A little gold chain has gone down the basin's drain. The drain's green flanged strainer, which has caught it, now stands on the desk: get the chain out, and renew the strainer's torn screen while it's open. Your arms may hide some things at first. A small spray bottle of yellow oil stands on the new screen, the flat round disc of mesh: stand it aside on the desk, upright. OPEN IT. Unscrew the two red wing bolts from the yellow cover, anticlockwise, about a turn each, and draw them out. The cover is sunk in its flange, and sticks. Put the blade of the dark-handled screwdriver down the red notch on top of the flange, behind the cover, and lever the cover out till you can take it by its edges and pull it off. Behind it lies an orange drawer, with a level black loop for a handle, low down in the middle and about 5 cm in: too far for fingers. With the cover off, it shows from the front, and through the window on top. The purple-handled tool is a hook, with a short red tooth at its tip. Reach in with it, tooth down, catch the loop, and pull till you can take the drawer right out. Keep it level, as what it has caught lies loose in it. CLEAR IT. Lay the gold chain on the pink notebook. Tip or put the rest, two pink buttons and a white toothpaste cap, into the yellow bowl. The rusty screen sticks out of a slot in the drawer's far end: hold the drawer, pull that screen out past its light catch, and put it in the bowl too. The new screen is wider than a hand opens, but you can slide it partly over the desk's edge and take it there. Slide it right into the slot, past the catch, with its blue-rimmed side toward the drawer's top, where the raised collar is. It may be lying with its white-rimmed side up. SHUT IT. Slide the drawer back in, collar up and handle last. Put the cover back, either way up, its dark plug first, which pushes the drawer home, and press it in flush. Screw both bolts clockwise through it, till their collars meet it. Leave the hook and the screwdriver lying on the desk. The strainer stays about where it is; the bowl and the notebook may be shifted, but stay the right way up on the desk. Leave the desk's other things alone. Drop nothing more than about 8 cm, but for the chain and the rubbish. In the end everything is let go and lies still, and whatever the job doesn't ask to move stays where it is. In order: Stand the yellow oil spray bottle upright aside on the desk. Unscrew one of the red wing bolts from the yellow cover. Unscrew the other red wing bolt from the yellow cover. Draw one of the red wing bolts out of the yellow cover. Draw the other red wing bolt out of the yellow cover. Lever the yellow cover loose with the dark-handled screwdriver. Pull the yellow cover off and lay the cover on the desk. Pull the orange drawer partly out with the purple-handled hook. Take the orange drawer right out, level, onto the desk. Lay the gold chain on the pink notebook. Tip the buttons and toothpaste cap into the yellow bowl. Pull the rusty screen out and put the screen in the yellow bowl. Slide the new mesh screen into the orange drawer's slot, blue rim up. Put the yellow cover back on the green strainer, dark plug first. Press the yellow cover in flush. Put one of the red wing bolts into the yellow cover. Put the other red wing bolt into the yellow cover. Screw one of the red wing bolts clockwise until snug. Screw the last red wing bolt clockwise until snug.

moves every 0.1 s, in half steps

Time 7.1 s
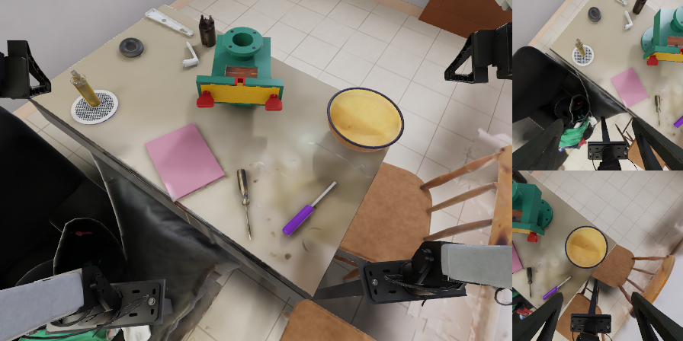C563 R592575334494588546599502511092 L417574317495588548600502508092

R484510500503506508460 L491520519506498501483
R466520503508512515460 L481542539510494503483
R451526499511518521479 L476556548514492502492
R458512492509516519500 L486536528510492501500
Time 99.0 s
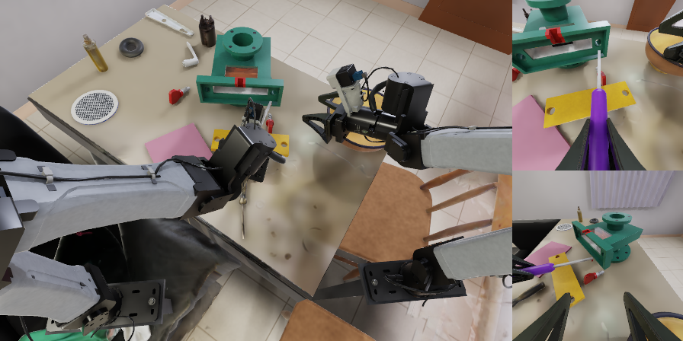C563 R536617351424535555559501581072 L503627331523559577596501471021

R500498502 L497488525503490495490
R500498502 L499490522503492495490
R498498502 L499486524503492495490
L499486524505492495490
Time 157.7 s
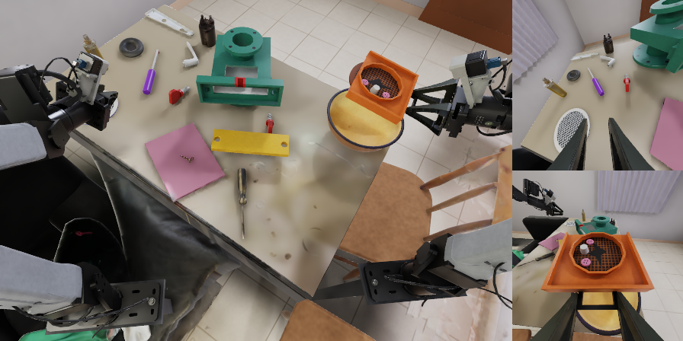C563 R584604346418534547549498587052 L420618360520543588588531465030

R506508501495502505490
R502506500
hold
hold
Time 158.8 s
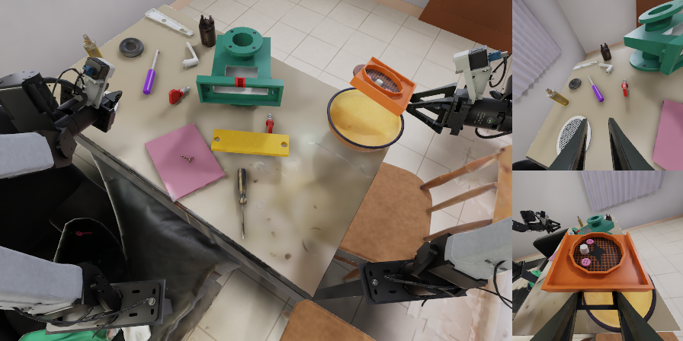C563 R585605347418533547556535575052 L425616359524533591583541463030

R500500498380548567490 L591486473527536518500
R500500498378548569490 L591488471527538520500
R500500498376550570490 L589488471527538520500
R500500498376550570490 L589490471527538520500
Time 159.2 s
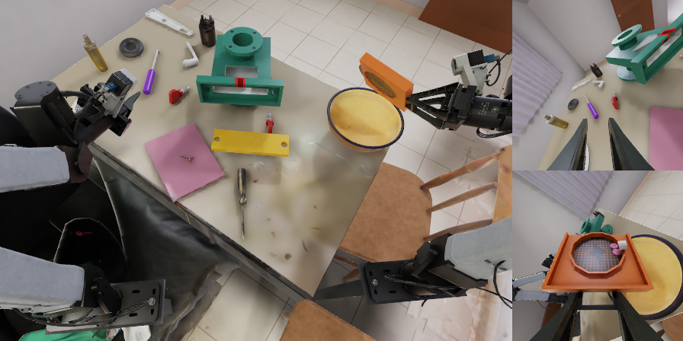C563 R585605346418533547548584525052 L437612356537520591571557459030

R500500498374550570490 L589494471527536520500
R500500498376550570490 L589498471527536520500
R500500498376550570490 L589506471523536519500
R500500498376550570490 L587514472521536519500
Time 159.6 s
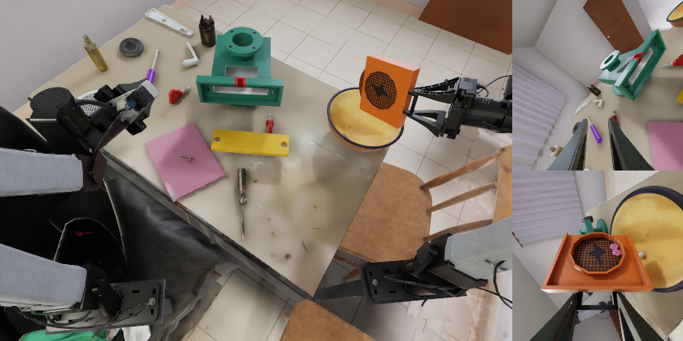C563 R585605346418533546514591461052 L450607353551507586557572460030

R500500498376550570490 L587514472521536521500
R500500498376550570490 L585512472521536521500
R500500498410536551490 L585512470523536521500
R500500498446522530490 L585510472525536521500
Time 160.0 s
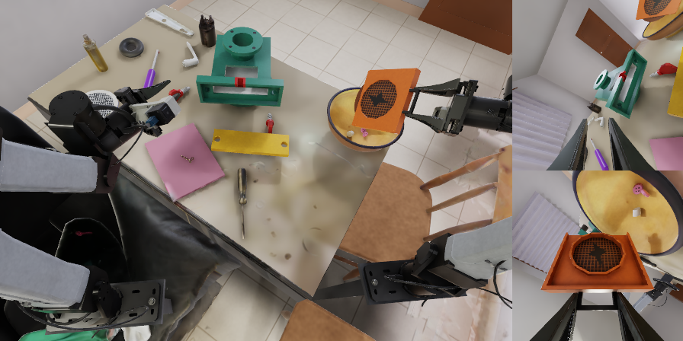C563 R585605346418533546478557421052 L463604350565500576542584464030

R500500500474510514490 L585510472525536523500
R500500498487506506490 L585504474527534522500
R500500500528490482490 L584494476531534522500
R500502498565474461490 L582488480533534522500
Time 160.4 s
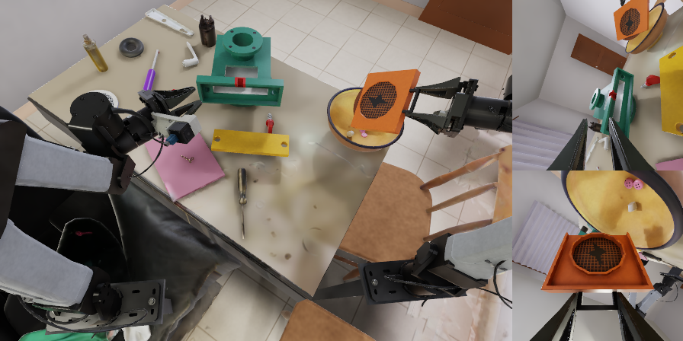C563 R585605346418532546476555420052 L475604346577498563526592470030

R500502498597462442490 L582486482533534522500
R500502498614456434490 L582486480535534521500
R500502498619452429490 L582490480535536521500
R500502498623452426490 L582494480533536522500
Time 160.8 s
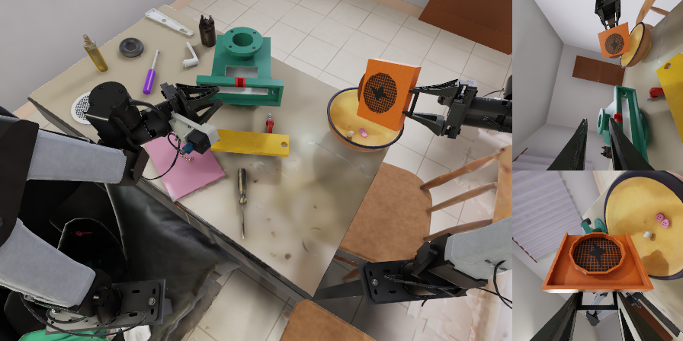C563 R585605346418532546510589455052 L488601343587497548512598484030

R500502500627450426490 L582494478533534522500
R500502500627450426490 L584490476535534521500
R500502500629450423490 L558494484526524515500
R500502500629450423490 L533496493519516507500
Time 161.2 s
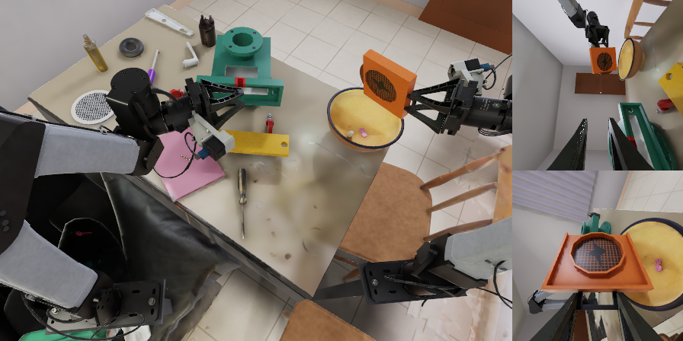C563 R585605346418532547544588516052 L498599340594499535502600498030

R500502498629450423490 L514504498509508505500
R500502498629450423490 L512508500503506504500
R481500482603450439490 L510506501
R461498467576452453490 L510504503
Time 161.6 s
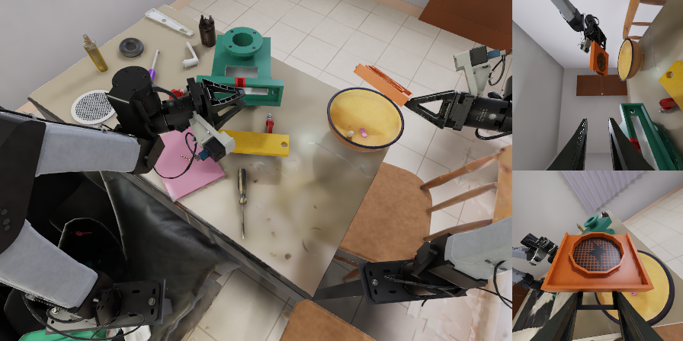C563 R584605345417532545555552565052 L499599340594500533500600501030

R446496459559454461490 L508506501
R440494460553454462490 L506506499
R437492454548456465490 L533502493502502498500
R439494452542458468490 L559498490507500495500
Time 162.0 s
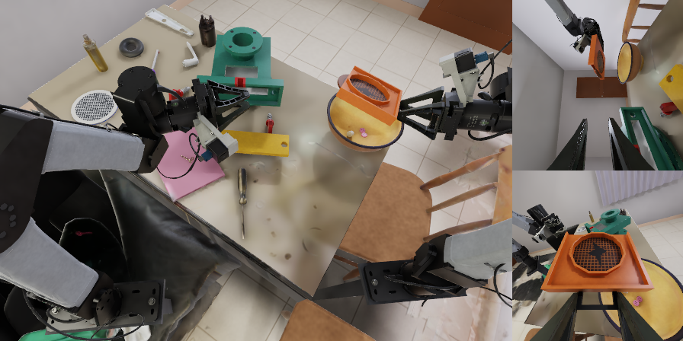C563 R575603339413535535545528585052 L503599338596499529500600502030

R454500462531468474490 L554498495505498495500
R458504461525470476490 L543502504500492498500
R460508461521472479490 L536500509500490498500
R458508461521474479490 L538502509500490498500
